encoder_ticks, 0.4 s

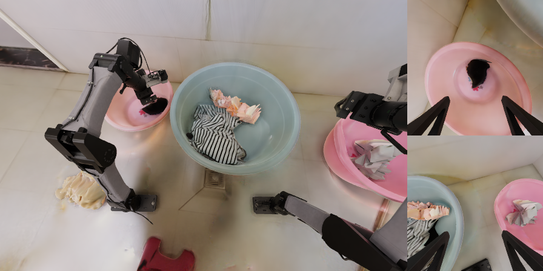R joints -22 77 108 -81 1 0, 276 -433 375, 59 -24 -77, -38 -92 0, 91. L joints -8 118 121 -71 2 57, 475 254 202, 36 -6 -93, -85 -43 -30, 91. Camera 56 -3 728, 37 2 -93, 2 -100 -1
1796,2921,3279,1125,2061,2048,91,1961,3393,3428,1245,2065,2698,91

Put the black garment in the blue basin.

1796,2921,3279,1125,2061,2048,92,2012,3470,3469,1249,2058,2760,92
